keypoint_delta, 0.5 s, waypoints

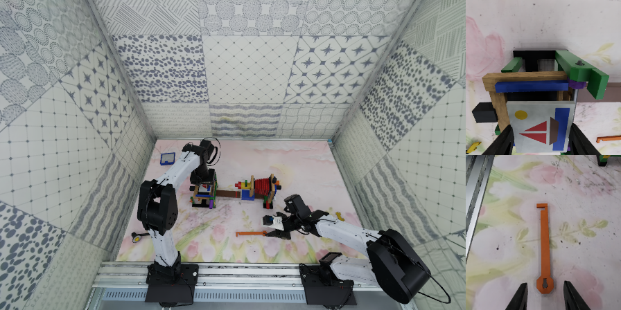R 152 850 256, -71 70 -1, -1 0 100, 35. L -131 787 448, 3 100 2, 100 -3 -6, 55. Camera 906, 0 78 62, 100 0 0

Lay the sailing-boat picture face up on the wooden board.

R500500500500500505500500496 L496505499453501497535497491
